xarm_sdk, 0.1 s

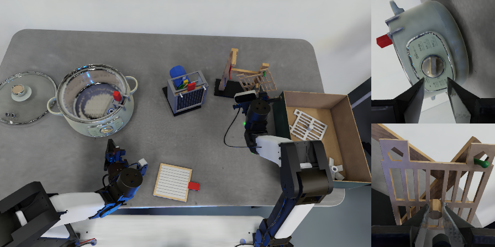R 514 -319 107, 94 -27 -21, -12 -83 55, 16. L 290 196 92, 92 36 -18, -28 23 -93, 29. Camera 15 -4 852, 42 -6 -90, -1 -100 6
right.set_servo_cartesian([513.9, -319.2, 107.2, 110.9, -53.8, 56.7])
right.set_gripper_position(154)
left.set_servo_cartesian([290.1, 196.1, 91.7, -101.1, 17.7, -72.3])
left.set_gripper_position(284)

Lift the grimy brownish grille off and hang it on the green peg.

right.set_servo_cartesian([514.2, -319.0, 103.4, 111.7, -53.3, 56.0])
right.set_gripper_position(0)
left.set_servo_cartesian([290.1, 196.2, 91.6, -101.2, 17.8, -72.3])
left.set_gripper_position(292)
